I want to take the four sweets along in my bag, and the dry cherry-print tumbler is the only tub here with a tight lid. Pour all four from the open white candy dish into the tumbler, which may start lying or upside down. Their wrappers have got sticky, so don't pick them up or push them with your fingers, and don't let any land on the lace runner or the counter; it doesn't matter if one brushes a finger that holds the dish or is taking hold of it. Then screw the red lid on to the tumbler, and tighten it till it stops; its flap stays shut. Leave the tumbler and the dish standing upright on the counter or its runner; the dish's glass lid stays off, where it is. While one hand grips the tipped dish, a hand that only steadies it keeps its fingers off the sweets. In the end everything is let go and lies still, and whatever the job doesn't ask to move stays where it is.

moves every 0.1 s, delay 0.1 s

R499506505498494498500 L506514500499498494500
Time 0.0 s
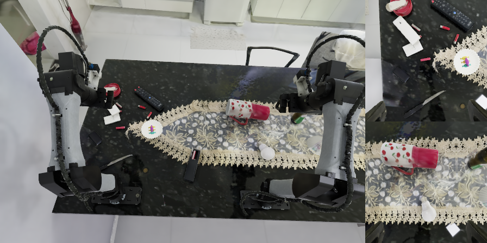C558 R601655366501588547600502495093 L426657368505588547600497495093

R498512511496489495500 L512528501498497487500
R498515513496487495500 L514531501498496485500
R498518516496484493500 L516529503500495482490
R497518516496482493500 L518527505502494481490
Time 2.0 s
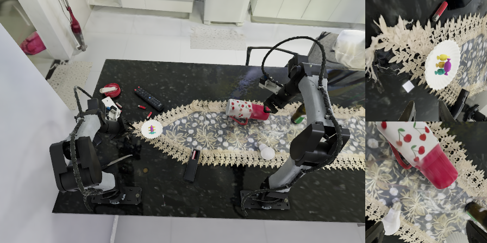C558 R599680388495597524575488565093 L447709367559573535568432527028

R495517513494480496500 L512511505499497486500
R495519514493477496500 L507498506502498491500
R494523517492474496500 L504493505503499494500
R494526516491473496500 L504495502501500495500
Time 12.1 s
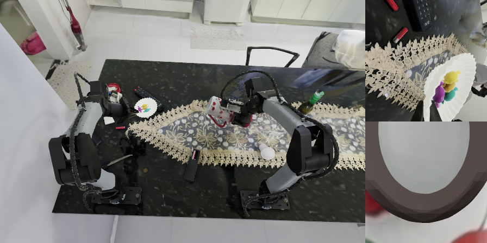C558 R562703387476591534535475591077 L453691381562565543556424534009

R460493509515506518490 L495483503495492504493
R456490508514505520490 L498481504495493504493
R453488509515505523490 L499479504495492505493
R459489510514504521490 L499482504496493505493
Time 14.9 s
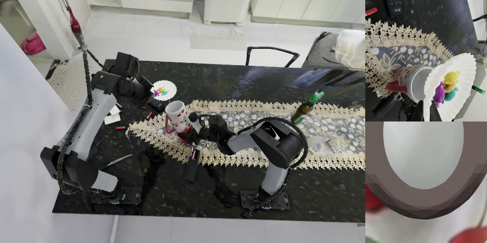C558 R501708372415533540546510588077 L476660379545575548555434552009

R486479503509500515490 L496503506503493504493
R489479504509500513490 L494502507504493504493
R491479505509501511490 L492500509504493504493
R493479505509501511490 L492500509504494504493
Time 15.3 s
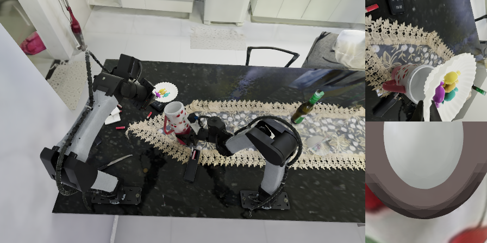C558 R499708371413530539544512589077 L477661378544576547555435553009

R493479506509501511490 L492500509504494504493
R493479506509501511490 L492500509504494504493
R494479506509501510490 L493501508503495503493
R494479505509501509490 L495501505502496503493
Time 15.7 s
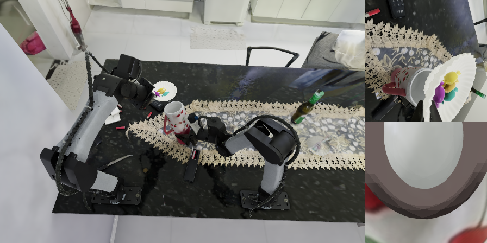C558 R498708371413528540544513589077 L476661379542576550554435553009

R496479505508501508490 L497500503502498502493
R497479505508501507490 L498500502
R498480505507501507490
R498483505506501506490
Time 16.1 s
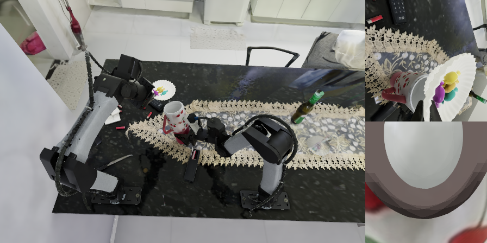C558 R497707372412524540544512589077 L475661380539576553554435553009

R499487504505501504490
R500492502503501502490
R500496501
hold
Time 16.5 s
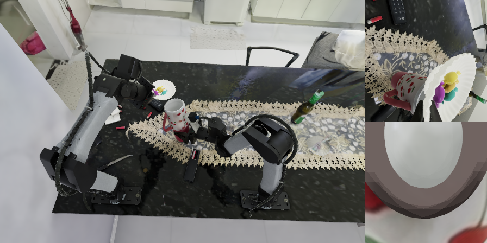C558 R497703373411519542544509589077 L475661380539576553554435553009

hold
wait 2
L500500503504500505493
L498500507509500510493
L498500507514500515493
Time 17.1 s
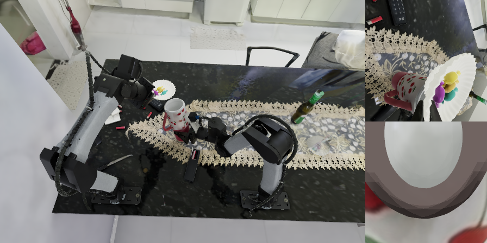C558 R497703373411519542544509589077 L475661381538576554556435552009

L497498506517499518493
L496495505520498520493
L494492507521497521493
L493490508522496521493
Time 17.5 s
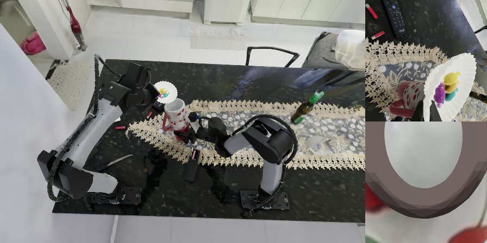C558 R497703373411519542544509589077 L477663379528573563567439541009

L493488509522495521493
L493487509523495521493
L493486508523494522493
L493485508523494521493
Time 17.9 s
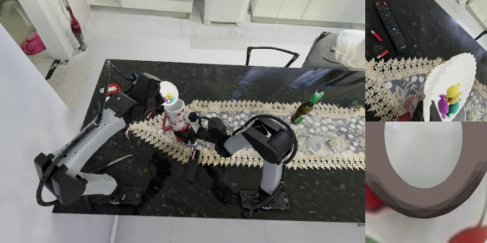C558 R497704373411520542544509589077 L478663379517564575579446528009

L493484507523493520493
L492483507522493518493
L492482506521493517493
L493481505520493515493
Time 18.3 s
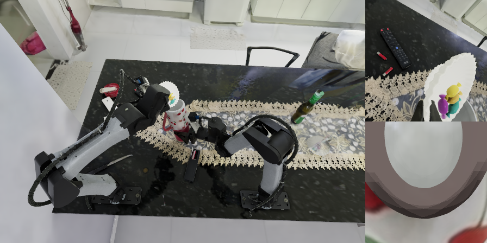C558 R497703373411519542544509589077 L479663379507551585589458518009

L493481504519493514493
L494482503518493513493
L494483502518493513493
L495483501517493513493
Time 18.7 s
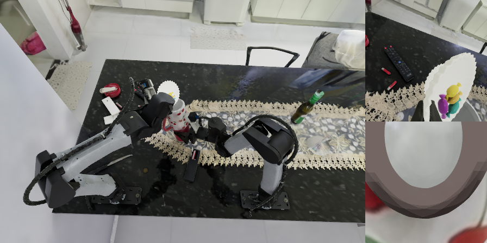C558 R497703373411519542544509589077 L480661379502539592594468512009

L495482501517493513493
L495481500517493512493
L495481499517493512493
L495482499516493511493
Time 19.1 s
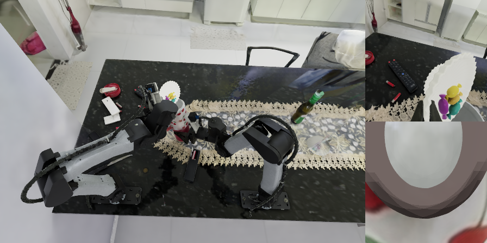C558 R497703373411519542544509589077 L481660378498526597597479508009

L496482499515494510493
L495484499512494506493
L494485499508494503493
L494487500506494500493
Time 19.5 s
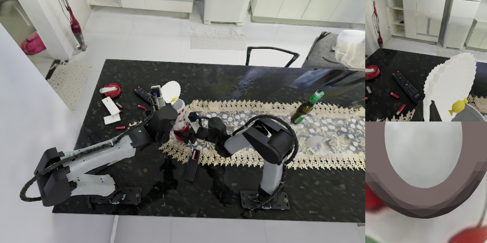C558 R497703373411519542544509589077 L481659378495514599599488506009

L494490500504495499493
L495493499503496499493
L495495499502496500493
L496496499502497500493
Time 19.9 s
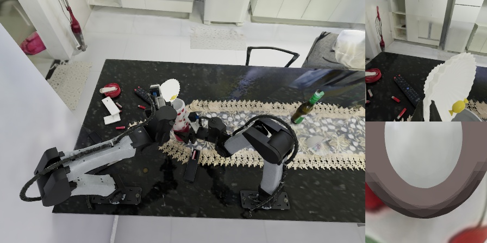C558 R497703373411519542544509589077 L481657378493511599599488508009

L497498500
L499499500
hold
hold
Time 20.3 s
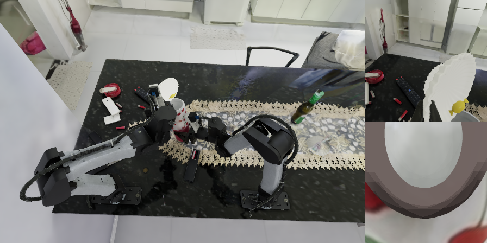C558 R497703373411519542544509589077 L480655378491509599599487510009

hold
hold
hold
hold
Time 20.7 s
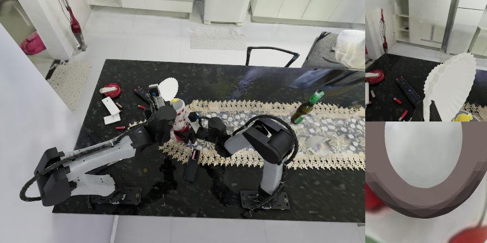C558 R497703373411519542544509589077 L480655378491509599599487510009

hold
hold
hold
hold
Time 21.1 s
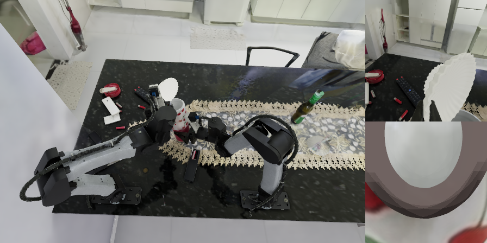C558 R497703373411519542544509589077 L480656378491509599599487510009

hold
hold
hold
L490493508496501501493
L479486516493501502493
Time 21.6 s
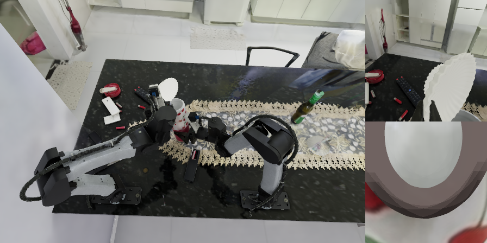C558 R497703373411519542544509589077 L480656378491510599599488510009

L474481520492502502493
L469490517489503501493
L471508511485506501493
L475521507482507502493
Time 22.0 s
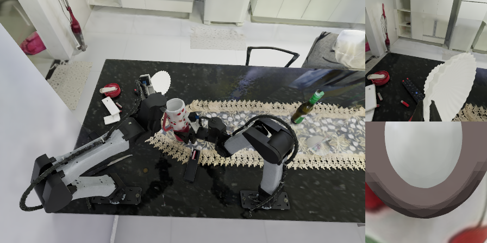C558 R497703373411519542544509589077 L470652384490517598599489512009

L478531503480507500493
L482534501479508497493
L486528499482507495493
L486529497482506492493
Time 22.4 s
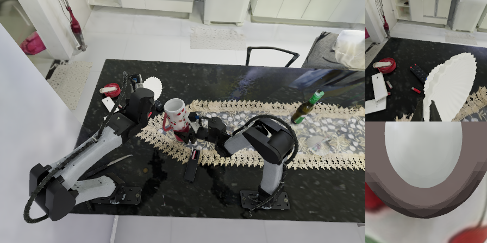C558 R497703373411519542544509589077 L461663385493536593599494510009

L487532496481505490493
L489526496484504491493
L490530494483503489493
L491535494482503487493
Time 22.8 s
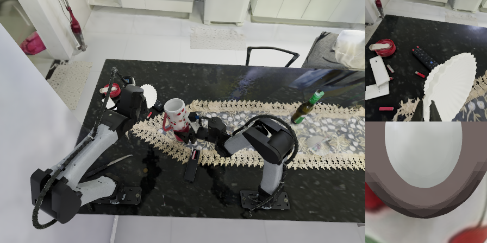C558 R497703373411519542544509589077 L455672384498552585599490509009

L493530496485502488493
L495537494483502487493
L497543491481503484493
L499548488479503481493
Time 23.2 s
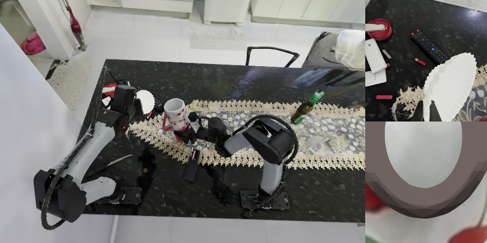C558 R497703373411519542544509589077 L451680383504564577598481510009

L501550485478503479493
L511547483479505478493
L517543481480506476493
L520541481481505475493
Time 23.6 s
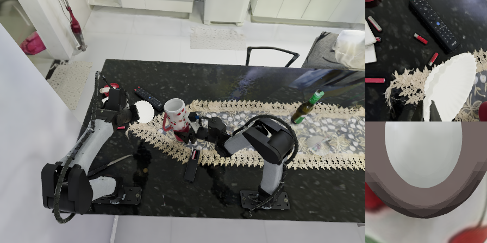C558 R497703373411519542544509589077 L449694379516577562594468515009

L520540482482504474493
L518540484482503473493
L516536488484502473493
L514524493489501478493
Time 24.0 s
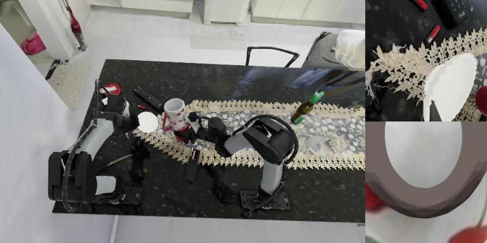C558 R497703373411519542544509589077 L452708374533582546586453521009

L514517496492500480493
L513514498494500481493
L511515498493499482493
L509515496493499484493
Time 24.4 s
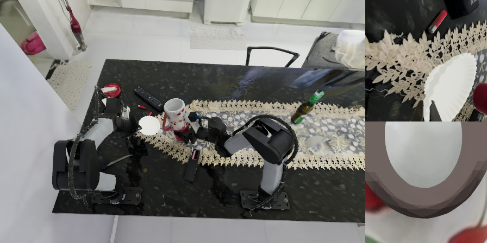C558 R497703373411519542544509589077 L454714373545580541578443526009

L509510495494500486493
L509508496495500488493
L508508496496501490493
L507510495496501492493
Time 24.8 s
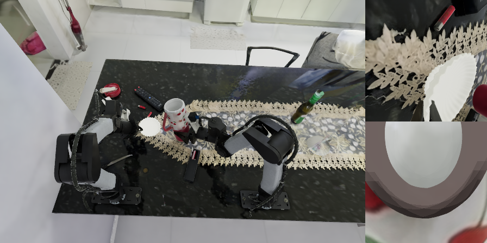C558 R497703373411519542544509589077 L455718373550578539574439528009

L506511494496500493493
L506509495496500493493
L506506495496500493493
L506504495496500493493
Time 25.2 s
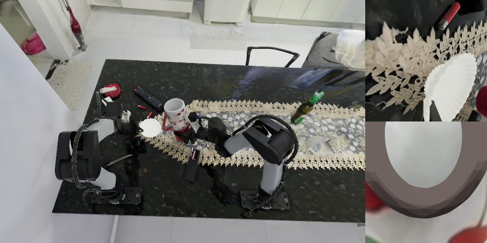C558 R497703373411519542544509589077 L455720373550577539573438528009

L506503494496500493493
L506503493495501493493
L506503493495501493493
L505502493495500494493
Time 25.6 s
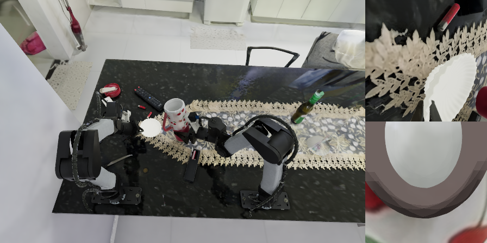C558 R497703373411519542544509589077 L455721373552576539572437528009

L504501494496500496493
L503500496497500498493
L501500497
hold
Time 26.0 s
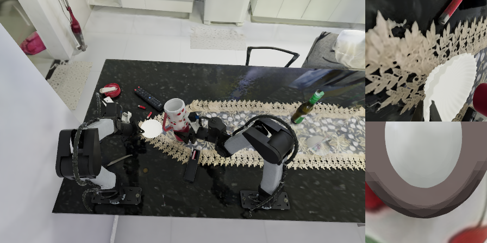C558 R497703373411519542544509589077 L456721372555576536570435530008

hold
hold
L499500502
L499499502
